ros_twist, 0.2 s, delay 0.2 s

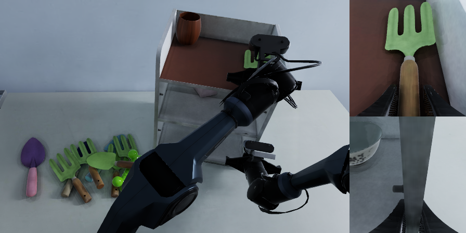R 364 -161 68, 87 -23 -43, -26 -97 1, 11. L 394 -113 343, 76 -29 -58, -30 -95 8, 29. Camera -111 182 728, 70 -12 -71, -9 -99 8

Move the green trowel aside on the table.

right_twist: {linear: {x: 0.000, y: 0.000, z: 0.000}, angular: {x: 0.00, y: 0.00, z: 0.00}}
right_gripper: {position: 0.000}
left_twist: {linear: {x: -0.093, y: 0.031, z: 0.063}, angular: {x: -0.06, y: 0.01, z: 0.04}}
left_gripper: {position: 0.028}
